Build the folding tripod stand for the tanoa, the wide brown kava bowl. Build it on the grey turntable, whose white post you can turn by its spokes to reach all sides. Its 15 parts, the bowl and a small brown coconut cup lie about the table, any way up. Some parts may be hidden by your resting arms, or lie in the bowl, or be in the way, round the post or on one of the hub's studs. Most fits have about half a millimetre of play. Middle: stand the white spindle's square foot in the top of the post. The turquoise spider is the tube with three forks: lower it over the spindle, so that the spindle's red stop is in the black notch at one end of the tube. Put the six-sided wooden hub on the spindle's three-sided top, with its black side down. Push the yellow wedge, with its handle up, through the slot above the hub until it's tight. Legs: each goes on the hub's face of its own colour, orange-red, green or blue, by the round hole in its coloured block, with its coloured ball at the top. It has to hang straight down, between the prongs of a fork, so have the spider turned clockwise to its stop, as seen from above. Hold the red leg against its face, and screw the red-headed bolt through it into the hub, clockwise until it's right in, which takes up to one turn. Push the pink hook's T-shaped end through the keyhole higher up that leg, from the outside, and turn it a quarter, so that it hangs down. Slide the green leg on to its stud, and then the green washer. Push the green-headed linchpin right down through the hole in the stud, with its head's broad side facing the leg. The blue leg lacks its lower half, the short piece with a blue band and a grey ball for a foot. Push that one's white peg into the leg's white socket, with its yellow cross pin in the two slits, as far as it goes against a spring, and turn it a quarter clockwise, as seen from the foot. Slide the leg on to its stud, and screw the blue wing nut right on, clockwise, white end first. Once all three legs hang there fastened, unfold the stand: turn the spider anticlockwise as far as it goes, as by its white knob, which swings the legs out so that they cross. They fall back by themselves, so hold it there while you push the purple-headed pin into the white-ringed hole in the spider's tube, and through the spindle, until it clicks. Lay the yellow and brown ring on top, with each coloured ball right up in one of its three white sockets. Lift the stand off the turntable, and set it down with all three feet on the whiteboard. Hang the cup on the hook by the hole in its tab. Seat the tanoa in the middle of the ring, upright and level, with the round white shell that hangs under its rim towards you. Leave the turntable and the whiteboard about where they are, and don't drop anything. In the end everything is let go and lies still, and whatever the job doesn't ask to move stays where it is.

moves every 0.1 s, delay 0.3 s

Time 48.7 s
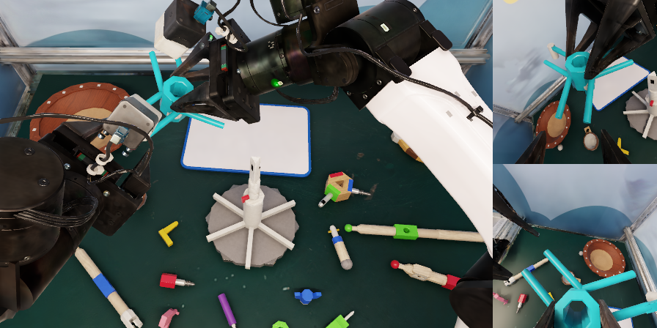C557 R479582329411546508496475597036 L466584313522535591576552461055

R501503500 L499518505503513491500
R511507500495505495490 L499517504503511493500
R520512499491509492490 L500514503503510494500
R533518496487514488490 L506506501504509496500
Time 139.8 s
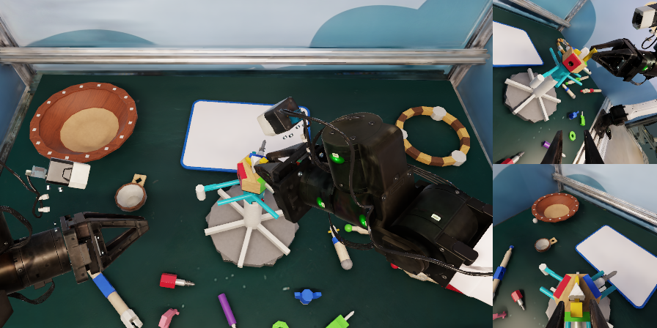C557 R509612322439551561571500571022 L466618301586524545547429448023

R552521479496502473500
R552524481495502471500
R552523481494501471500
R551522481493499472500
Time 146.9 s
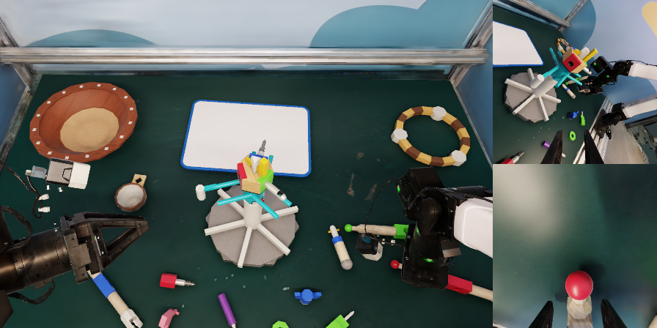C557 R585672300524597493532499595043 L466618301586524545547429448023

R500502500
hold
hold
hold
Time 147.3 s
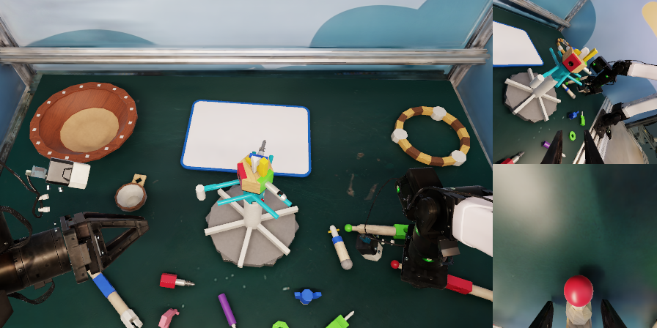C557 R585673300524597492532500595043 L466618301586524545547429448023

R500500500500500500460
R500500500500500500460
R500500500500500500478
R500500500500500500482
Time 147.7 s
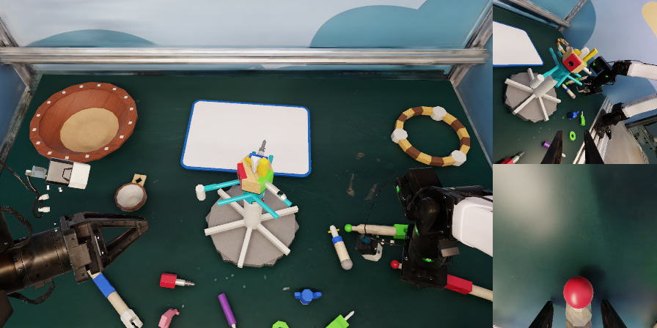C557 R585673300524597492532500595033 L466618301586524545547429448023

R500500500499500500482
R500500500499500500482
hold
hold
hold
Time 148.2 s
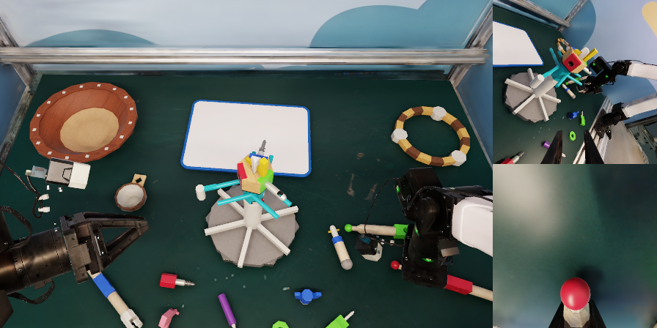C557 R586673300524597492532500595018 L466618301586524545547429448023

hold
R500488493497501500490
R501476486494502499490
R497460484497504498490
R492448485501506497490
R482440485509509494490
R474438483514510492490
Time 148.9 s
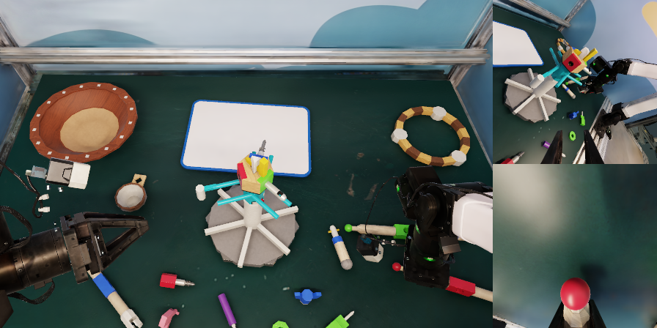C557 R586671299524596488532503595018 L466618301586524545547429448023

R468441484519511492490
R468443487522513492490
R465448493525514494490
R463450499527515496490
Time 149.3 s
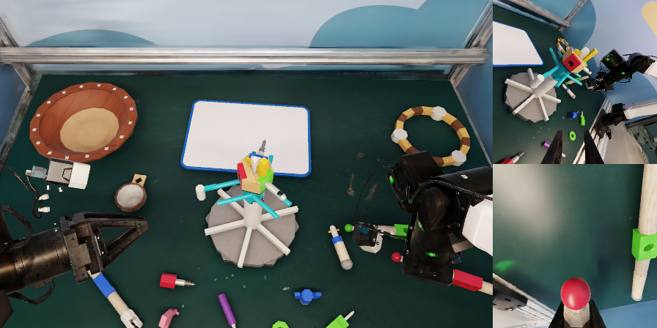C557 R578654297527596499535491593018 L466618301586524545547429448023

R461453502529514500490
R459455506530514502490
R463462507528513504490
R466467509526512505490
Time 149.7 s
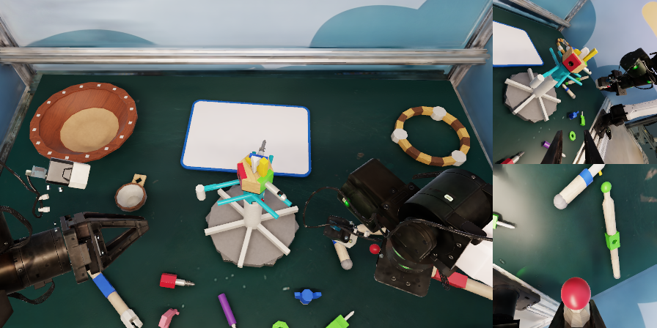C557 R562638296530593520537469588018 L466618301586524545547429448023

R471470510524511505490
R470471510523509507490
R467471511523508508490
R468473510522507509490
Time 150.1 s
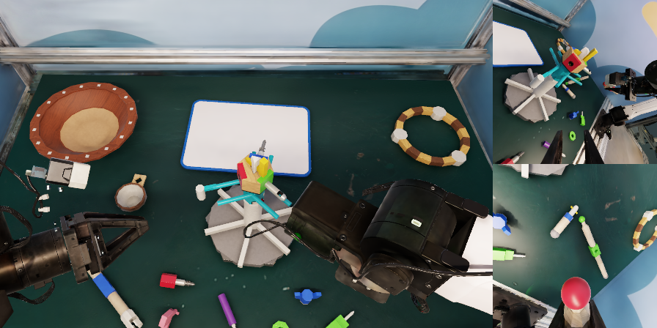C557 R548628297529587539543452576018 L466618301586524545547429448023

R466472511522506511490
R464473511522506512490
R466473511521505512490
R463473511521505514490
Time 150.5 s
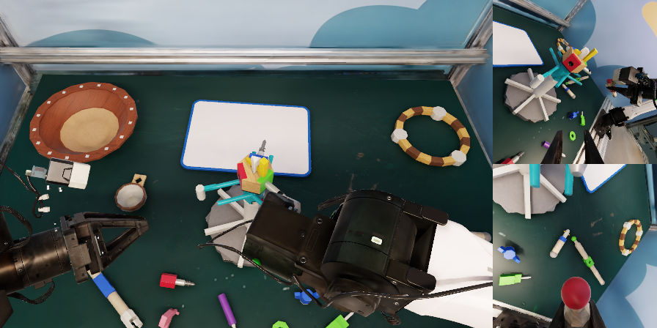C557 R536622298525581553549442565018 L466618301586524545547429448023

R461473512521504516490
R462474511520504516490
R460474512520504518490
R457474512520504520490
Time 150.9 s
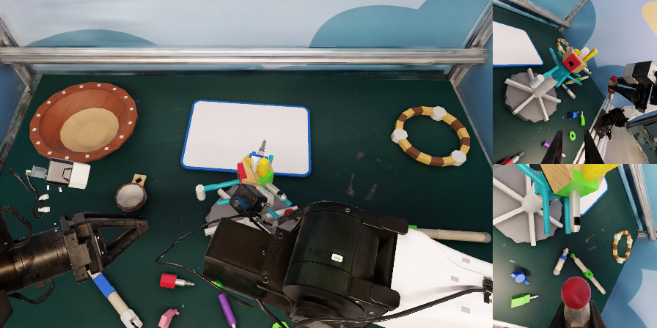C557 R525617300520574564556438555018 L466618301586524545547429448023

R462475511518503519490
R459474511519503521490
R457473511519504523490
R462475510517503521490
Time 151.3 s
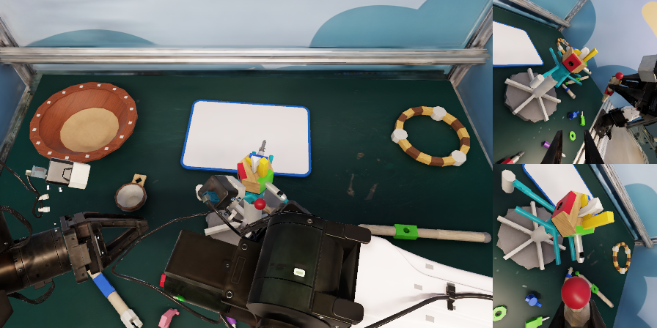C557 R514614302513567573564438546018 L466618301586524545547429448023

R459474510517503524490
R457473511517503526490
R463474509515503523490
R460474509515503526490
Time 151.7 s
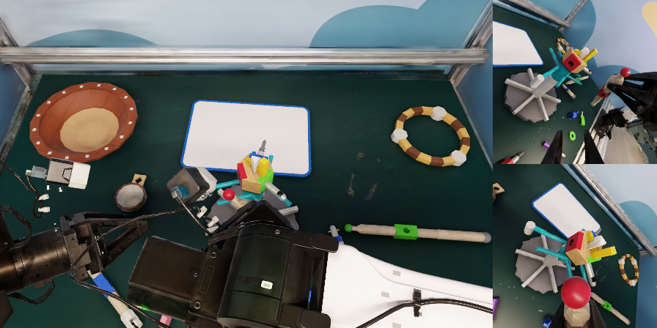C557 R503611304505560580573443538018 L466618301586524545547429448023

R459473510515503528490
R458473512515503531490
R459476513515503531490
R464480513513502529490
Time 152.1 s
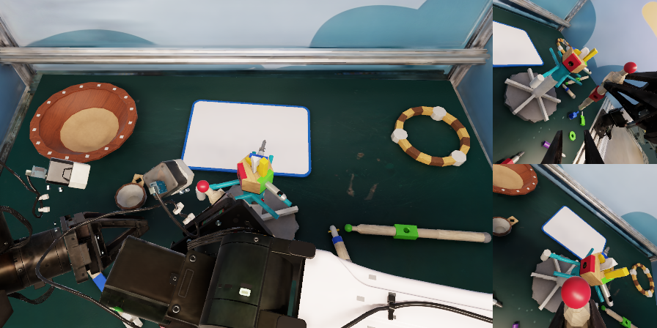C557 R493609306496553585581452533018 L466618301586524545547429448023

R468482513512502527490
R473482514511502526490
R476481515510503526490
R481483516509503525490
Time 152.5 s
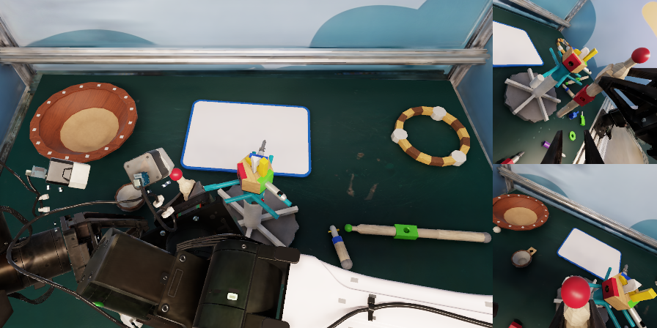C557 R483608309486543589590469530018 L466618301586524545547429448023

R485483517508503524490
R490485516507502522490
R492485516506501521490
R499487516505500519490
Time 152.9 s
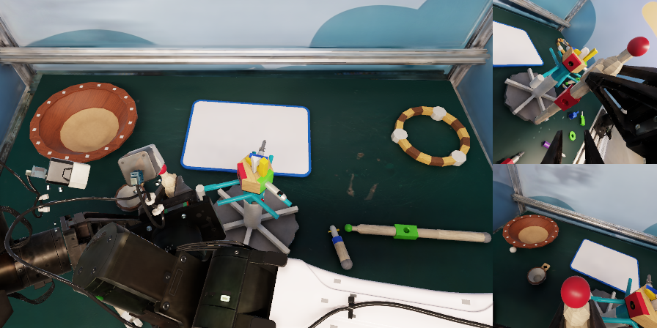C557 R476608312479536591594482528018 L466618301586524545547429448023

R505486516504500517490
R511483513504500514490
R513474509504500514490
R515470506504500512490
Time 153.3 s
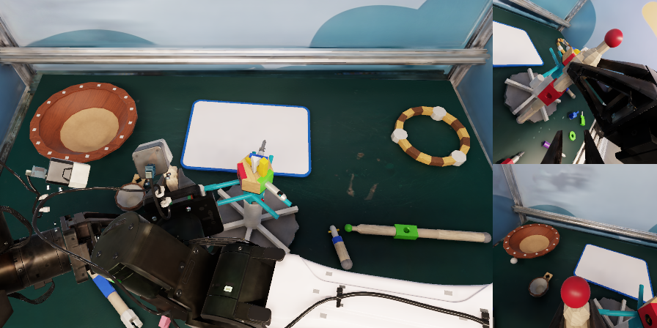C557 R476612317478532592596489527018 L466618301586524545547429448023

R514470505504501510490
R514472505505502509490
R515475505505502508490
R516476505505502508490
